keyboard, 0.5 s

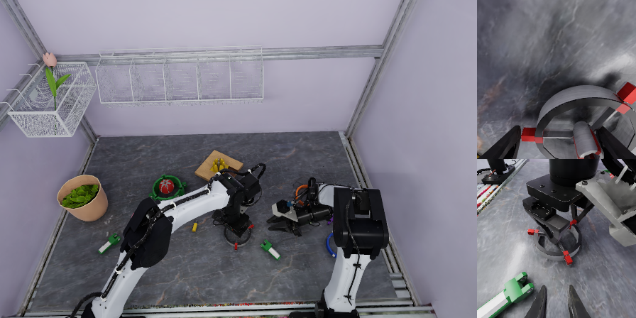R 102 832 392, -90 42 -8, -8 0 100, 22. L -27 866 400, -1 100 0, 80 1 -60, 75. Camera 888, 0 78 63, 100 1 0

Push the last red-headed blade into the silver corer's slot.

L> x7
